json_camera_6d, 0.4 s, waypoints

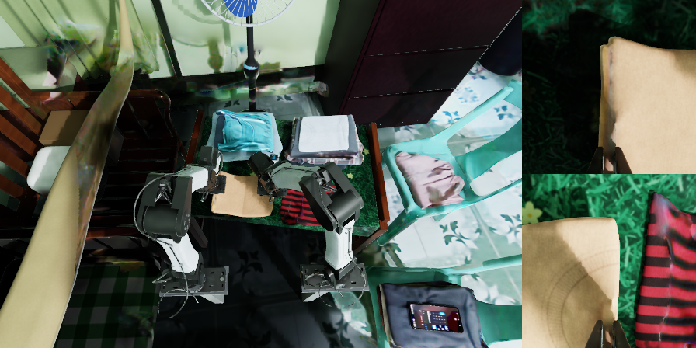R 44 60 1056, 5 21 98, 100 6 -7, 9. L -172 49 1061, 2 20 98, 100 8 -4, 9. Camera 1029, 0 -48 -88
{"right": {"position": [0.044, 0.060, 1.056], "rotation": [0.075, -0.976, 0.203, 0.996, 0.062, -0.069], "gripper": 0.009}, "left": {"position": [-0.172, 0.049, 1.061], "rotation": [0.082, -0.977, 0.197, 0.996, 0.075, -0.039], "gripper": 0.009}}

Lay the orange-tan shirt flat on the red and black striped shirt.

{"right": {"position": [0.181, 0.054, 1.014], "rotation": [0.144, -0.975, 0.169, 0.988, 0.133, -0.076], "gripper": 0.000}, "left": {"position": [-0.031, 0.039, 1.019], "rotation": [0.077, -0.982, 0.170, 0.997, 0.070, -0.043], "gripper": 0.000}}
